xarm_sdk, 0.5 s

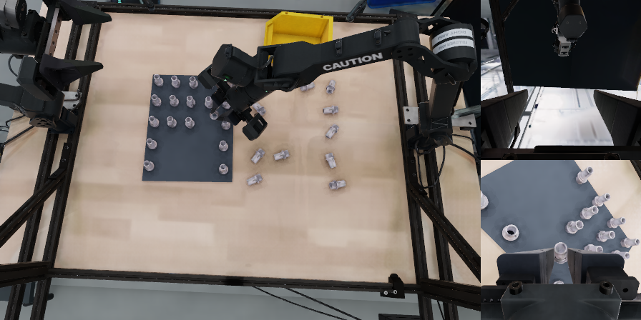R 12 61 84, -6 57 -82, 61 67 42, 15. L 0 223 362, 0 -100 -4, 100 0 1, 80. Camera -296 -3 768, 28 0 -96, 4 -100 1
right.set_servo_cartesian([12.4, 60.7, 83.6, 152.7, -23.1, 149.1])
right.set_gripper_position(157)
left.set_servo_cartesian([-0.3, 222.9, 361.7, 173.6, 87.4, 83.7])
left.set_gripper_position(850)

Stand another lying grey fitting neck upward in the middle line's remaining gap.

right.set_servo_cartesian([13.6, 77.7, 71.0, 166.1, -35.6, 129.1])
right.set_gripper_position(0)
left.set_servo_cartesian([-0.3, 222.9, 361.5, 173.0, 87.4, 83.2])
